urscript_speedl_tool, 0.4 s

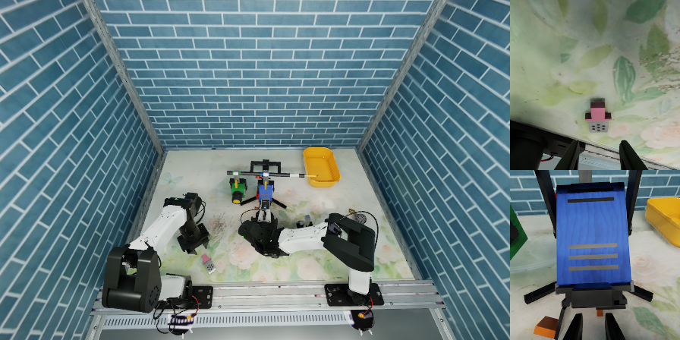R 47 784 428, 7 32 95, 100 -1 -7, 21. L -203 811 274, 15 97 -20, 81 0 58, 37. Camera 877, 1 77 64, 100 -1 0

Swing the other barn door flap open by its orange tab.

speedl(in_tool([0.000, 0.000, 0.015, 0.00, 0.00, -0.01]), a=5) # right
rq_move(200) # right
speedl(in_tool([0.000, 0.000, 0.000, 0.00, 0.00, 0.00]), a=5) # left
rq_move(152) # left
